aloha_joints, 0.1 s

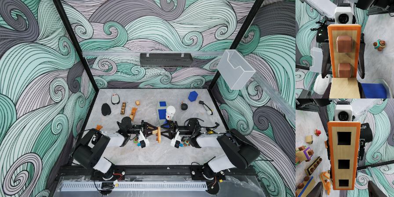R joints 29 86 20 66 -62 -76, 201 -26 179, 0 100 0, 25 0 97, 60. L joints -30 87 23 62 59 77, 204 16 175, 0 -100 -1, -26 1 -97, 31. Camera -138 68 869, 66 -1 -75, 0 -100 0
[-0.527, 1.514, 0.403, 1.076, 1.038, 1.339, 0.31, 0.503, 1.509, 0.344, 1.157, -1.075, -1.322, 0.62]

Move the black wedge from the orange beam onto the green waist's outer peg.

[-0.527, 1.514, 0.403, 1.076, 1.038, 1.339, 0.00, 0.507, 1.518, 0.347, 1.162, -1.067, -1.325, 0.61]
